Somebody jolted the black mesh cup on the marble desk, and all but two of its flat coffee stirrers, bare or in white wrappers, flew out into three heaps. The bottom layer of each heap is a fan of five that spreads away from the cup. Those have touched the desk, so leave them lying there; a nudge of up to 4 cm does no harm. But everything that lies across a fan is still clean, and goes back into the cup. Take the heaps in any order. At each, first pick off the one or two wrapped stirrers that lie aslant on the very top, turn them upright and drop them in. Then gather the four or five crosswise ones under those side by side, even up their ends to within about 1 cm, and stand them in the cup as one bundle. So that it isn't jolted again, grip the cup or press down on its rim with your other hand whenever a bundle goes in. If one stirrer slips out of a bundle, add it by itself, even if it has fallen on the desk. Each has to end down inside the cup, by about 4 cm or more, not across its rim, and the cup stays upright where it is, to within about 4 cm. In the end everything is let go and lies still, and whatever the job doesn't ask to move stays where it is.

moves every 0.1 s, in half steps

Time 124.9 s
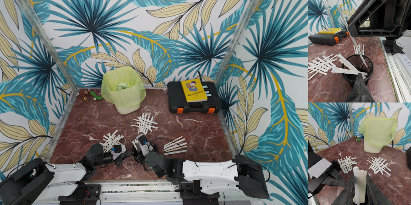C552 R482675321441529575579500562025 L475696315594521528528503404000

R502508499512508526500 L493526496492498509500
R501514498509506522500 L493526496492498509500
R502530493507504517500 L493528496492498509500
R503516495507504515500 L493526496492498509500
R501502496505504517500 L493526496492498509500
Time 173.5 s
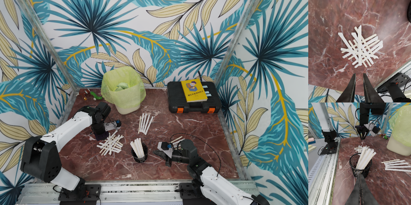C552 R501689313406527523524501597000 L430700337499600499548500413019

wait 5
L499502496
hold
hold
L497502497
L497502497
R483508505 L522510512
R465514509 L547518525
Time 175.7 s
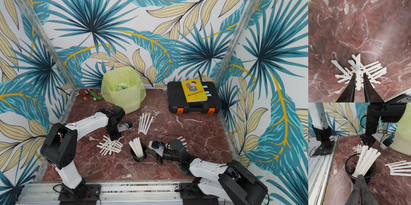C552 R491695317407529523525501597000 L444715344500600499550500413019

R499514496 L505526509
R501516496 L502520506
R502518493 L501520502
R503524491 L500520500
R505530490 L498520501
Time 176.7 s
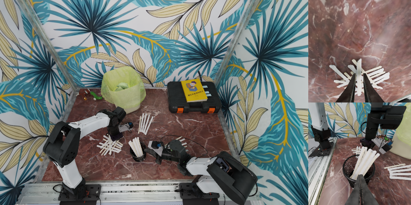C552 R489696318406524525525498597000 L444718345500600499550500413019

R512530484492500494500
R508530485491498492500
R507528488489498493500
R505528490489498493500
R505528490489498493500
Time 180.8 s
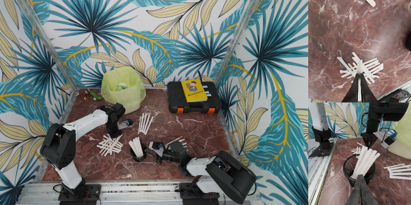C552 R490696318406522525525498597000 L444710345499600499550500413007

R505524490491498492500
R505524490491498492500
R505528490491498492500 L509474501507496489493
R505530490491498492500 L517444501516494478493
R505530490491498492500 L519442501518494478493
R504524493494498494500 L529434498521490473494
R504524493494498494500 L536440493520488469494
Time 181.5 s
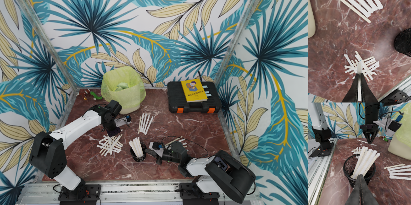C552 R490696318406521525525497597000 L446698345509599511552505415007

R504524493493500492500 L533458492515490473494
R506524492491500492500 L541450492518490469494
R506526492491500492500 L552442493521490466494
R506530492491500490500 L548456494516490470494
R506530492491500490500 L552448493519490467494
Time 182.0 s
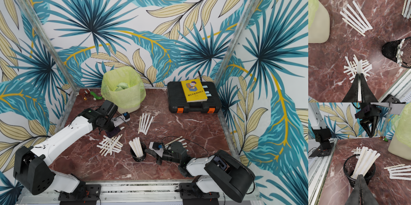C552 R490696317405521525525497597000 L451687343523594524558507419007

R504526493491500490500 L556446491522488464494
R506530492491500490500 L550460493518490469494
R506530492491500490500 L556448493523488466494
R506530492491500490500 L561444496526486463494
R506530492491500490500 L551460497520490469494
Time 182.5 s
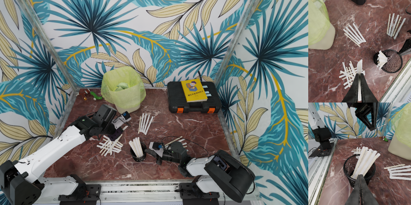C552 R490696317405521525525497597000 L460678338537585537563506422007

R504530493491500490500 L551450497525486465494
R506530492491500490500 L554446500529484464494
R506528492491500490500 L564444489533482458494
R506526492491500492500 L565434488537482455494
R506530492491500490500 L560436492538478453494
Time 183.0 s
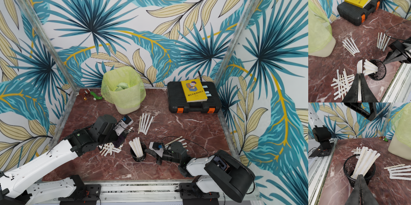C552 R490696317405521525525497597000 L469670331550570551567506426007

R506530492491500490500 L557438495539476450494
R504528493491500490500 L551444495539474449494
R504528493491500490500 L546444494541472448494
R504530493491500490500 L538446493540472446494
R504530493491500490500 L531446491541472444494
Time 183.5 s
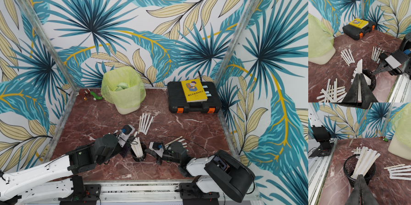C552 R490696317405521525525497597000 L478667323559546566573505432007

R505528494491500490500 L531466491536474447494
R505526494491500492500 L534482490531476451494
R504526493491500492500 L524506495523480459494
R504526493491500490500 L510528499515482468494
R505524494491500492500 L497534503511486474494
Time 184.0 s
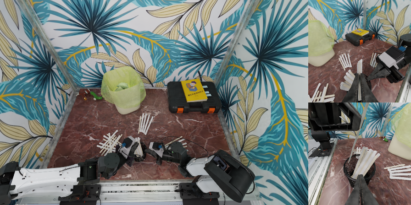C552 R490696317405521525525497597000 L482675319559529576578503438007

R505526494491500490500 L498528501508490477494
R504530493491500490500 L502520499506494477494
R504528493491500490500 L504502501504496480494
R506530492491500490500 L504502499505496482494
R506528494491500490500 L503502497503496482494
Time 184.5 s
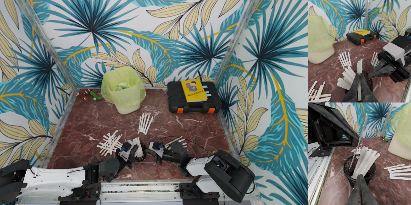C552 R490696317405521525525497597000 L481681319558524578580501440007

R505528494491500490500 L503512497502496487494
R504530493491500490500 L501514498503498489494
R506530494491500490500 L499508498503498489494
R506528494491500490500 L499508498503498489494
R505526494491500490500 L501506498503498489494
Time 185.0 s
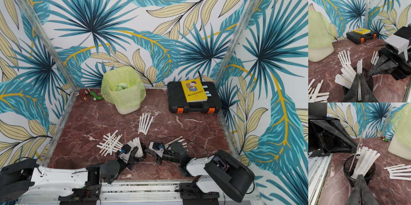C552 R490696317405521525525497597000 L481685318558524578580500440007

R504530493491500490500 L501508498503498489494
R506530492491500490500 L501502498501498489517
R506530492491500490500 L502496499501498489517
R505528494491500490500 L502492499501498489514
R506530492491500490500 L502492499501498491500
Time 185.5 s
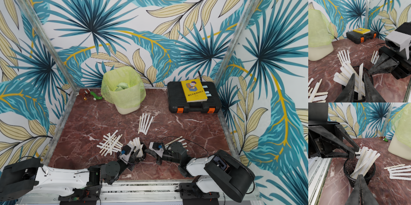C552 R490696317405521525525497597000 L481686318558523578580500440022

R506528492491500490500 L500494500501498491500
R505528494491500490500 L500494500501498491500
R504530493491500490500 L500496500502498493500
R506530492491500490500
R505528494491500490500
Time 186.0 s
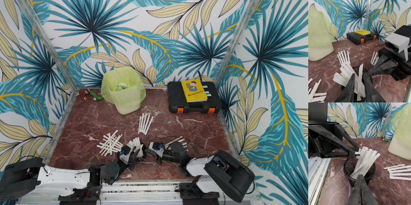C552 R490696317405521525525497597000 L481686318558521579581498441022

R504528493491500490500
R506530492491500490500
R506528494491500490500
R506528494491500490500
R506530492491500490500
R504530493491500490500
R506530492491500490500
R506528494491500490500
R505528494491500490500
R504530493491500490500
R506530492491500490500 L471498494
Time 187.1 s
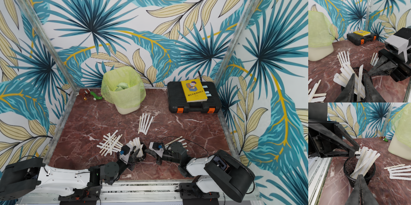C552 R490696317405521525525497597000 L481685318558520579581497441022

R506528494491500490500 L442494488
R505528494491500490500 L422488484498500501500
R506530492491500490500 L430494496483492505500
R506530494491500490500 L440518510467486514500
R506528492491500490500 L446542521453480523500
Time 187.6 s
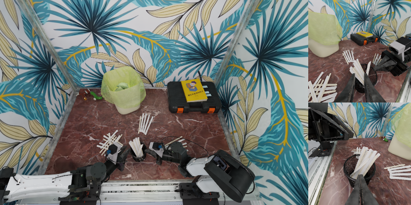C552 R490696317405521525525497597000 L468681317555523580583490446022

R505528494491500490500 L443546526446478523500
R506530492491500490500 L439550525443480519500
R506530492491500490500 L438552523443480517500
R505530494491500490500 L440550522441482514500
R505528494491500490500 L444544521443482511500
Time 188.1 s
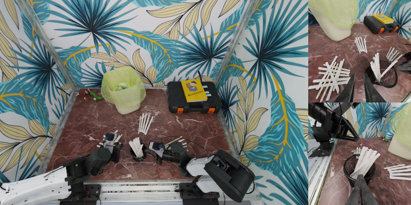C552 R490696317405521525525497597000 L456688325537553577593486466022

R506528492491500490500 L448542522442482509500
R506526494491500490500 L452546521442484509500
R506530494491500490500 L454544522444486507500
R504530493491500490500 L456540522445486504500
R506530492491500490500 L461534522449484503500
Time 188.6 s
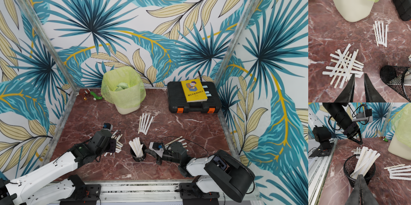C552 R490696317405521525525497597000 L444699333518580558598486489022

R505528494491500490500 L465532523451486502500
R505528494491500490500 L467536523451486502500
R506530494491500490500 L465536523449484505500
R506528494491500490500 L470536519449484505500
R505528494491500490500 L472534517449484505500
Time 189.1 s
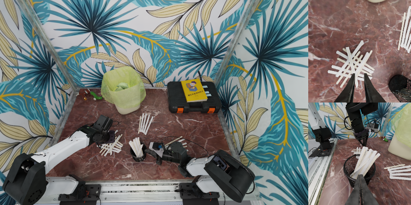C552 R490696317405521525525497597000 L437707340507594532599490508022

R504528493491500490500 L480522504465490502500
R506530492491500490500 L480520498465488502500
R506530494491500490500 L482518495465486502500
R506530494491500490500 L484518501466486504500
R505530494491500490500 L485520498471486502500
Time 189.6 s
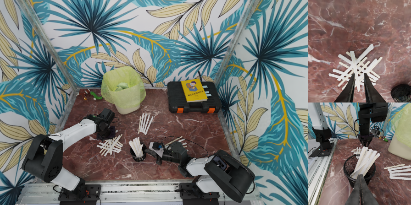C552 R490696317405521525525497597000 L434713344502599514598496517022

R505528494491500490500 L488516489475490501500
R505526494491500490500 L490512488479490500500
R505526494491500490500 L491512492482490501500
R505528494491500490500 L492510494484490501500
R506530492491500490500 L490510495484490501500
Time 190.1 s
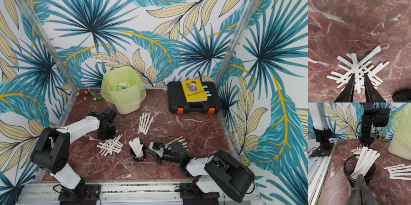C552 R490696317405521525525497597000 L434717344500600505598499521022

R506530494491500490500 L490510495484490501500
R506530494491500490500 L491504492485492500500
R506530492491500490500 L493498492489494499500
R504528493491500490500 L495494489491496499500
R506528494491500490500 L495492491491496499500
R506528494491500490500 L495492491491496499500
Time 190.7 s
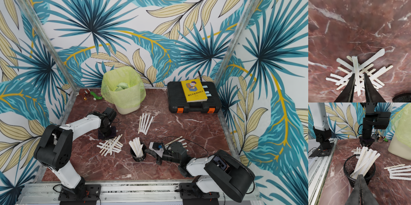C552 R490696317405521525525497597000 L433719344499600502597500523022

R506530494491500490500 L493492492491496499500
R506530492489500491500 L495496491494496500500
R504530493491500490500 L495500491494498500500
R505528494491500490500 L498502492
R506528494491500490500
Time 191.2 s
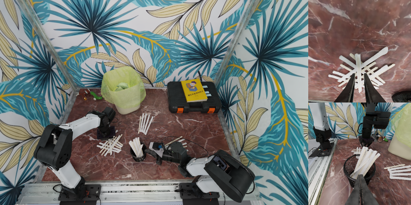C552 R490696317405521525525497597000 L432718343499600498597501524022

R506528494491500490500
R506530492491500490500
R506530492491500490500 L501498504
R506530492491500490500
R506530494491500490500
R506530494491500490500
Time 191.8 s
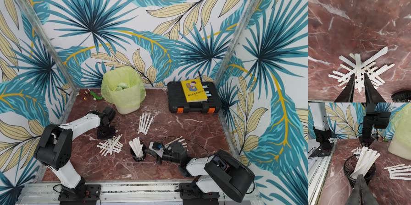C552 R490696317405521525525497597000 L432718343500600498597501524022

R504530493491500490500
R506528494491500490500 L500510500502496499500
R505528494491500490500 L499518498502492499500
R505526494491500490500 L499524498502492499500
R506530492491500490500 L499530496500494500500
R506528492491500490500 L497526497
R506530494491500490500 L499518498
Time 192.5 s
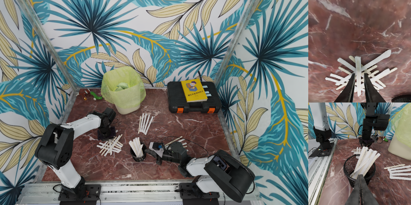C552 R490696317405521525525497597000 L432720343500600498596501527022

R506530492491500490500 L499514498500498500477
R506530494491500490500 L499514496500498500477
R506530494491500490500 L499514496501498502491
R506530492491500490500 L499514496501498502494
R504528493491500490500 L499514496500498500494
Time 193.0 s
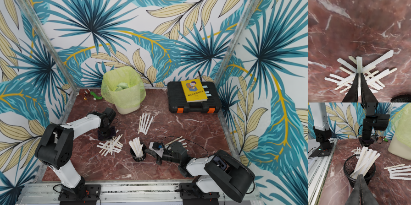C552 R490696317405521525525497597000 L433720344500600499596500528007

R506528494491500490500 L498514492498500501494
R506530494491500490500 L498464492
R506530492491500490500 L498414492
R506530492491500490500 L499416496
R506528494491500490500 L499430498
R506530494491500490500 L497460489
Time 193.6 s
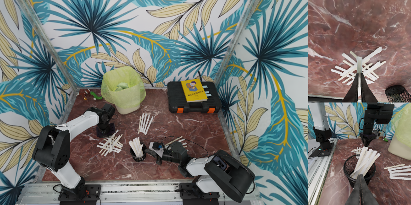C552 R490696317405521525525497597000 L433712345500600499596500528007

R504530493491500490500 L493478483
R506530492491500490500 L497480490
R505528494491500490500 L498480494
R506528494491500490500 L499480498
R506528494491500490500 L501482502
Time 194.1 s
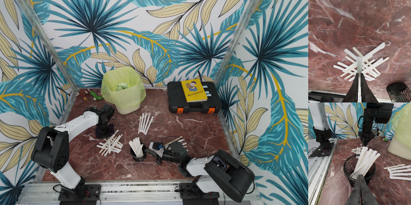C552 R490696317405521525525497597000 L432711343500600497596501528007

R506528492491500490500 L501488504
R504530493491500490500 L501496504
R506530494491500490500
R506530494491500490500
R505528494491500490500
R505528494491500490500 L509466503516508497494
R505528494491500490500 L518430505530514495494
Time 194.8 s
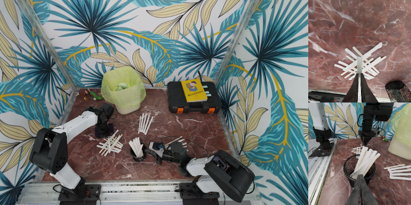C552 R490696317405521525525497597000 L433707343501600501596499528007

R505528494491500490500 L530402503542520494494
R506528492491500490500 L537398497544524493494
R506528494491500490500 L542414494543526495494
R506530494491500490500 L542426494541526498494
R506530492491500490500 L548432494542526500494
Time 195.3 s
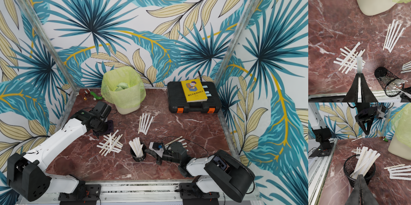C552 R490696317405521525525497597000 L441686342511595529598485511007

R506530492491500490500 L552436493544524499494
R505528494491500490500 L557442495547524496494
R506530494491500490500 L558444497549522496494
R506530494491500490500 L562446498551520495494
R506528494491500490500 L567446501553520494494
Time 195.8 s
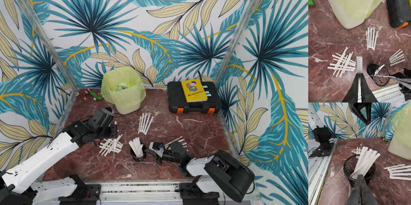C552 R490696317405521525525497597000 L452674336522584550598481488007

R505528494491500490500 L569452500552518493494
R505528494491500490500 L569454500554516492494
R506530492491500490500 L568456498555516489494
R506528494491500490500 L568456498557516489494
R505530494491500490500 L565458495559516486494
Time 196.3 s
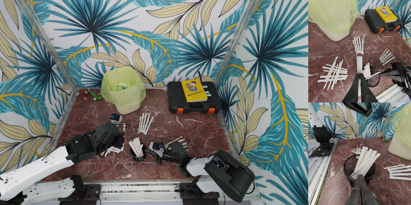C552 R490696317405521525525497597000 L465668330535566566593483467007

R504530493491500490500 L567456494560516484494
R506530492491500490500 L564460489560516484494
R505526494491500490500 L563458487559516482494
R505526494491500490500 L556462485559516480494
R505530494491500490500 L551462482560518478494
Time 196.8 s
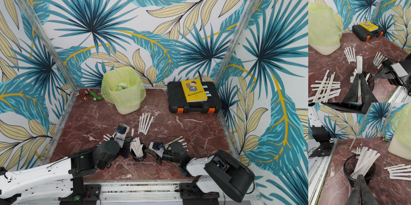C552 R490696317405521525525497597000 L475668324550544575585492448007

R506530492491500490500 L551482480554514477494
R505530494491500490500 L552498478546512478494
R505526494491500490500 L537518483533506479494
R506528494491500490500 L520534490524500482494
R505526494491500490500 L506534494516496483494
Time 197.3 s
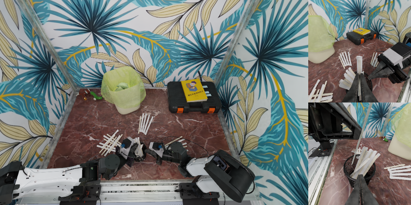C552 R490696317405521525525497597000 L481678319557528577580500440007

R506530494491500490500 L504528493511496482494
R506530492491500490500 L502520493509498483494
R506530494491500490500 L503506495509498483494
R506530494491500490500 L503504495508498485494
R505530494491500490500 L503504495506498486494
